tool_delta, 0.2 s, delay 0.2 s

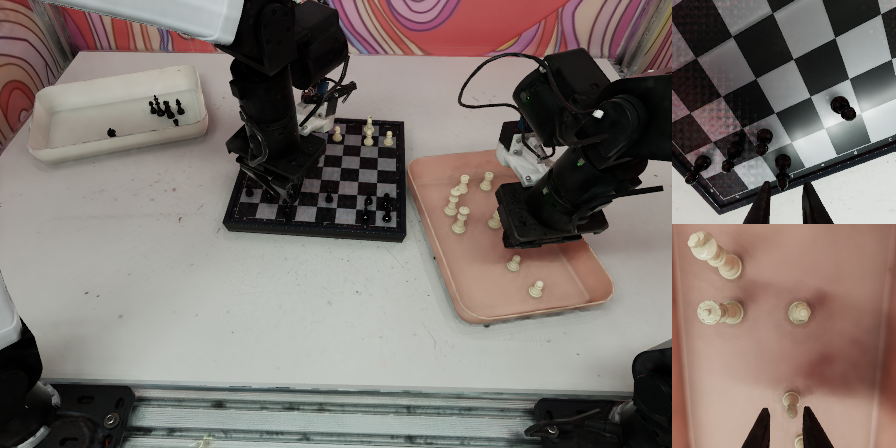R 222 430 351, -6 96 28, 99 1 17, 20. L -65 421 424, 4 99 10, 85 2 -52, 18. Camera 483, 0 75 66, 100 0 0

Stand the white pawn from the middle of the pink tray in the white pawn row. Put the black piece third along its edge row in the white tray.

R492503500498497500499 L501499491498502500499
